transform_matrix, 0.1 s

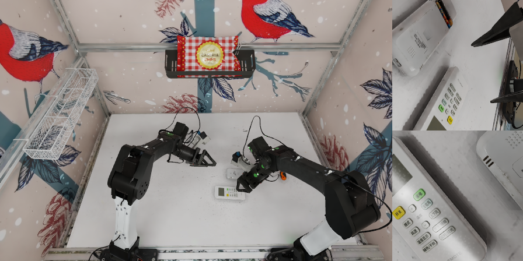R 263 -135 73, 2 35 -94, 67 -70 -25, 78. L 335 9 113, -21 -87 -44, -46 -31 83, 83. Camera -126 70 885, 64 -1 -77, -1 -100 0
right matrix: 0.740 0.673 0.016 0.263 0.627 -0.697 0.348 -0.135 0.245 -0.247 -0.938 0.073; gripper: 0.078
left matrix: 0.864 -0.459 -0.208 0.335 -0.374 -0.308 -0.875 0.009 0.337 0.834 -0.438 0.113; gripper: 0.083

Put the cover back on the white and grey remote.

right matrix: 0.896 0.443 0.042 0.274 0.408 -0.857 0.315 -0.144 0.176 -0.265 -0.948 0.081; gripper: 0.080
left matrix: 0.704 -0.691 -0.166 0.343 -0.449 -0.251 -0.858 -0.006 0.551 0.678 -0.487 0.104
